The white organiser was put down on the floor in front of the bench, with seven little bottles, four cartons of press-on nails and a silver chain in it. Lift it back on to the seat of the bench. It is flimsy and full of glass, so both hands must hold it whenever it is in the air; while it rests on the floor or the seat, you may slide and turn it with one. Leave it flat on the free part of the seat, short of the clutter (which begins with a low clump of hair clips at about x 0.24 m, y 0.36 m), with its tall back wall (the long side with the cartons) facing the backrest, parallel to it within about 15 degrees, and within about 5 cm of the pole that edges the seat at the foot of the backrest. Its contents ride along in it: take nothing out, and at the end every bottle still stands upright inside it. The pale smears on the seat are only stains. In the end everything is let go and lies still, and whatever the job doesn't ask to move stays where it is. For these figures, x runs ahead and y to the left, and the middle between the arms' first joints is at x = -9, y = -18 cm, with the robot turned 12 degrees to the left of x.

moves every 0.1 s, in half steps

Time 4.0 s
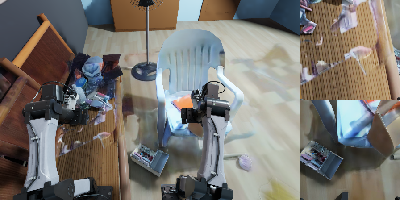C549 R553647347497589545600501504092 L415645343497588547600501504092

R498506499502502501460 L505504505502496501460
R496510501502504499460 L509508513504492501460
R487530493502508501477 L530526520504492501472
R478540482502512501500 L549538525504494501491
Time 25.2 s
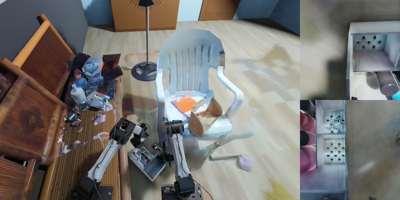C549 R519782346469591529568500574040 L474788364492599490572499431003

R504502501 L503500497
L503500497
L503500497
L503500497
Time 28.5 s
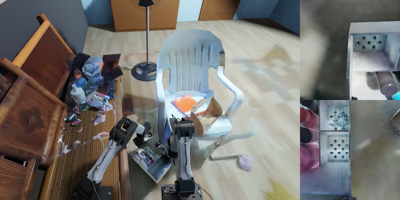C549 R528767341473594521567503574003 L484774360496599490572496430003

R528378474497488510498 L517354482493486511498
R516378465493488513498 L505354474490488514498
R501376465493490513498 L488352474488488513498
R490372468492492514498 L477348477490488516498
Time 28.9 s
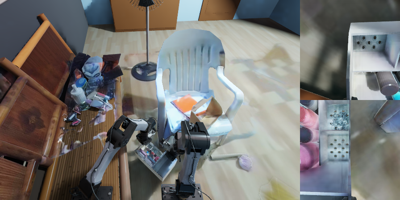C549 R534751340474594521567502575003 L490758359497600491572496431003

R482372473494492515498 L470344482490490516498
R479372476494492515498 L465344483490490516498
R477368486496492514498 L464342488490490516498
R477364492498492514498 L464338495492490514498
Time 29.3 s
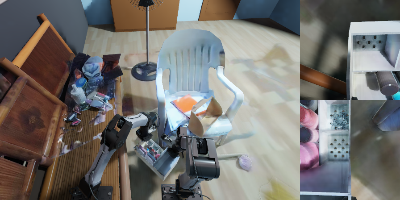C549 R534730338474594519567503574003 L490738357495599488572495431003

R478360496501492513498 L464334495494490515498
R478358498503494513498 L464332495494490513498
R475356502505494514498 L462330496497490512498
R474354504505498512498 L460328496497490512498
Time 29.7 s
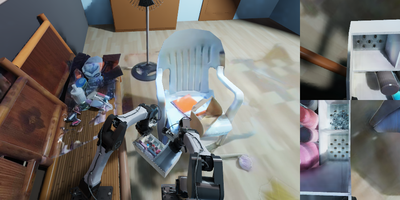C549 R535713339474595519567504574003 L491721357494599486572495431003

R474392504505498512498 L458366495497490510498
R461394506507500512498 L445368496500492508498
R448390509509502513498 L433366495500492508498
R426378520513504512498 L415358502503494505498
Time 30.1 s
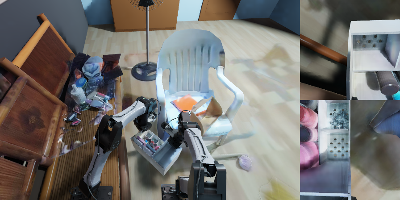C549 R532698339474595518567505574003 L488706358493599486572495431003

R439398521516504510498 L426380505505494503498
R425402524518506511498 L417386503508494502498
R416420519515506512498 L409406501505496503498
R403424522517506513498 L398414502506496502498
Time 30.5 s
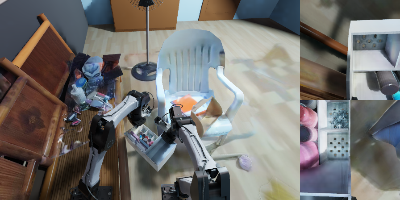C549 R522688341476595521568501574003 L478696360494599488571496430003

R405432524519504515498 L401422500506496502498
R401446523517504515498 L398436496506494502498
R398456527514502516498 L395450497504496501498
R397462529514502516498 L397456499506496502498
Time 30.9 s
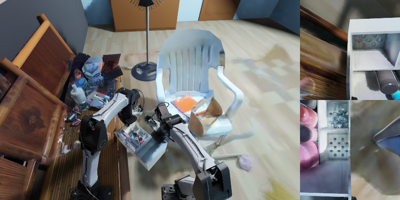C549 R509685340476595521567500574003 L465692359493599486572495430003

R396464532516502517498 L395456505508496500498
R392462531517502515498 L395456507511498499498
R398462533517502515498 L399456506513498499498
R395464530516500517498 L395456505512498501498
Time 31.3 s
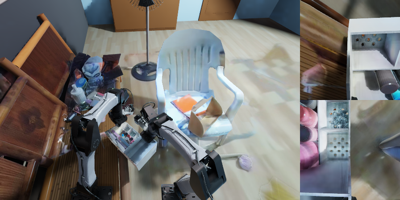C549 R496685341476595521567500575003 L452692359493599485572495431003

R393466528516500517498 L395456505512498501498
R398466527514502516498 L400458504510500501498
R394468526514500516498 L396458503510500501498
R392468523512500516498 L392458502510500501498
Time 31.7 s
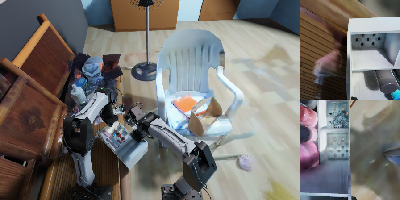C549 R483685342476594522566500575003 L439693360494599485573494432003

R399468521512500516498 L399458500512500501498
R395468520512500516498 L395458499512500501498
R396468518513500514498 L393458496510500501498
R402468517511500513498 L399458498510502501498
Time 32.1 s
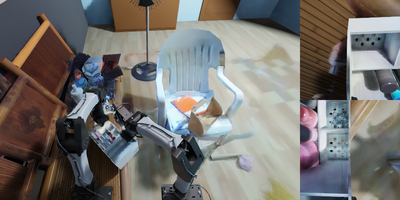C549 R469686342476594523565499576003 L425693360494599486573495432003

R399470515509498513498 L396458495510502503498
R400470511509500513498 L396458493508502502498
R408472511507500512498 L405458493508502502498
R406474510507500512498 L402460495508504502498
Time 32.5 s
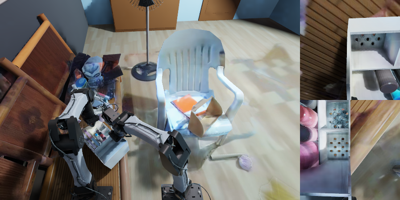C549 R456686342475594523564498577003 L411693360494599486575495434003

R406474510506500510498 L402460497508504500498
R410474511506502510498 L407460500508504500498
R408478513505502512498 L403466505508506502498
R408484513505502512498 L405472506506506502498
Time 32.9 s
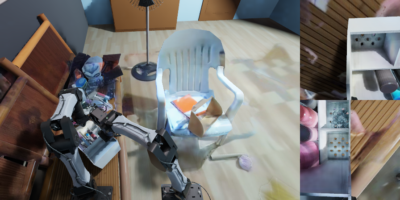C549 R443686343474594524563498578003 L398692359494599488575497435003

R408484511505502512498 L407476506506504502498
R406494512507502514498 L409488507508502502498
R410502513506500516498 L415498507508500502498
R420502512506500516498 L428500506508500502498
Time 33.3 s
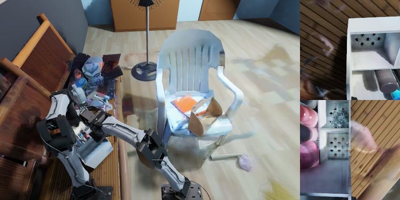C549 R431689343474594524563497578003 L386696360494599488576497435003

R441508513506500516498 L448508507508500502498
R455508513508500517498 L466506503508498502498
R464504511508500517498 L475504502508498502498
R468508510506500516498 L478504498506498502498
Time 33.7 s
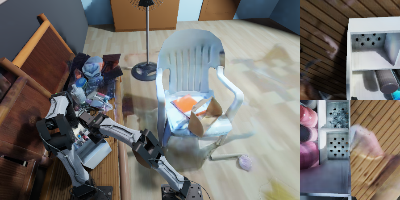C549 R429693344474594524563497578003 L384700360494599488575497434003

R471508509506498516498 L480500497506498502498
R471510509506498516498 L480500497
R473512509507500514498 L482504497504498499498
R475516510505500512498 L482506497505496497498
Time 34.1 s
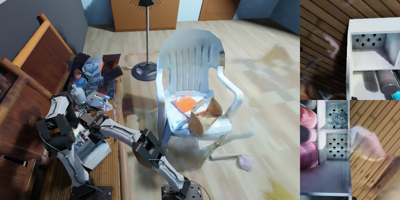C549 R428694343473593524563498578003 L383700360492599488575498434003

R475518510505500512498 L484508498505496497498
R477522508506500510498 L485512496505498497498
R480526507506498508498 L487514494503498495498
R481524507506498508498 L487512494503496495498
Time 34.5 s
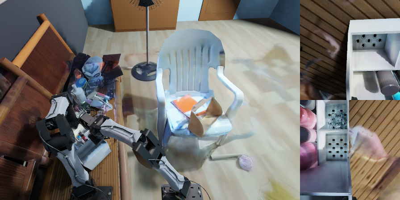C549 R428695343472593524563499577003 L383701360491599488575499434003

R481522509506498508498 L487512494503496495498
R481520507505498505498 L489510495503496495498
R481520507505498505498 L489510495503496495498
R481520507505498505498 L489510495503496495498
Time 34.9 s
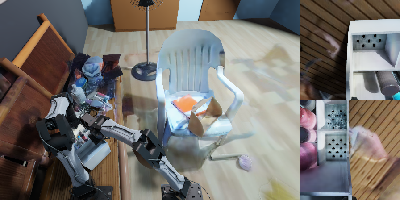C549 R428695343471593524563500577003 L383701360491599489575499434003

R481520507505498505498 L489510495502496494498
R481518507507498506498 L489508495502496494498
R481518507507498506498 L489508495502496494498
R481518507507498504498 L489508495502496492498
